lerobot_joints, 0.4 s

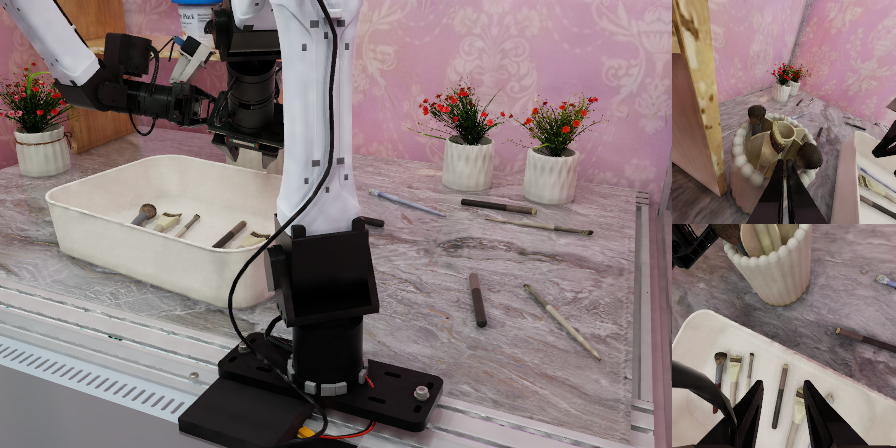R joints 42 90 57 -19 4 26, 310 -44 115, 49 34 -80, 31 -93 -21, 42. L joints -8 119 61 42 55 -4, 468 95 132, 42 -90 -16, -84 -45 30, 4. Camera -438 -509 378, 84 38 -39, 41 -91 0
{"right_j1.pos": 42.3, "right_j2.pos": 89.6, "right_j3.pos": 56.7, "right_j4.pos": -19.2, "right_j5.pos": 4.4, "right_j6.pos": 25.8, "right_grip.pos": 45, "left_j1.pos": -8.3, "left_j2.pos": 119.3, "left_j3.pos": 61.5, "left_j4.pos": 41.8, "left_j5.pos": 55.4, "left_j6.pos": -3.6, "left_grip.pos": 4}

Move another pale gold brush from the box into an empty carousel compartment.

{"right_j1.pos": 47.9, "right_j2.pos": 89.9, "right_j3.pos": 55.4, "right_j4.pos": -29.7, "right_j5.pos": 15.2, "right_j6.pos": 40.7, "right_grip.pos": 45, "left_j1.pos": -8.2, "left_j2.pos": 120.1, "left_j3.pos": 61.4, "left_j4.pos": 38.9, "left_j5.pos": 55.4, "left_j6.pos": -3.4, "left_grip.pos": 5}
